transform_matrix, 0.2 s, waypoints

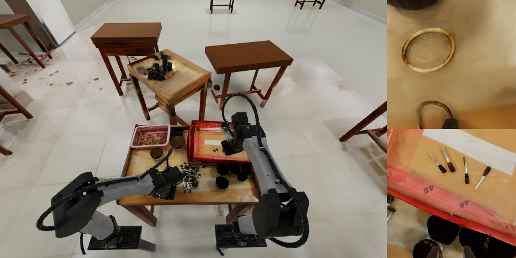R 321 -237 186, 34 12 -93, 31 -95 -1, 22. L 175 61 14, 14 -2 -99, -18 -98 -1, 2. Camera -81 -69 816, 65 -1 -76, -1 -100 0
right matrix: 0.890 0.308 0.336 0.321 0.285 -0.951 0.117 -0.237 0.356 -0.008 -0.934 0.186; gripper: 0.022
left matrix: 0.973 -0.180 0.144 0.175 -0.179 -0.984 -0.020 0.061 0.145 -0.006 -0.989 0.014; gripper: 0.002

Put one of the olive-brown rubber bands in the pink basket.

right matrix: 0.888 0.316 0.333 0.320 0.296 -0.949 0.112 -0.237 0.351 -0.001 -0.936 0.185
left matrix: 0.976 -0.178 0.127 0.171 -0.176 -0.984 -0.024 0.061 0.129 0.001 -0.992 0.048; gripper: 0.000
